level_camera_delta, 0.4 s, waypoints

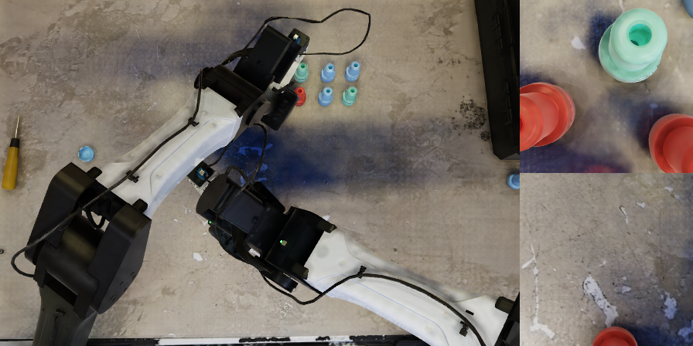R -42 707 93, -35 88 32, 67 1 74, 39. L 29 733 295, 26 90 36, 81 0 -58, 37. Camera 752, 1 98 21, 100 -1 0

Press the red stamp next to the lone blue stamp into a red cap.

R500511501498500497501 L500501500500500500501
